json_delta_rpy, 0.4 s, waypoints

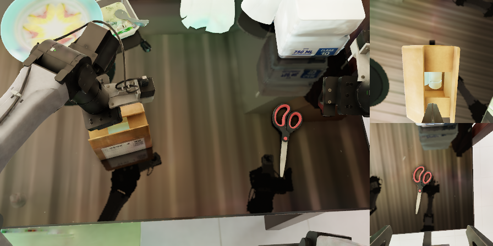R 278 -352 254, 35 -3 -94, -8 -100 0, 91. L 311 108 151, 5 -21 -98, -97 -23 0, 0. Camera -4 -4 858, 38 -5 -92, -6 -100 4

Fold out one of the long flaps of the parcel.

{"right": {"position": {"x": -6.1, "y": -3.8, "z": 39.4}, "rotation": {"roll": -0.5, "pitch": -5.4, "yaw": 2.6}, "grip": 1.00}, "left": {"position": {"x": 0.1, "y": 0.4, "z": -31.9}, "rotation": {"roll": 1.9, "pitch": 0.8, "yaw": 0.7}}}
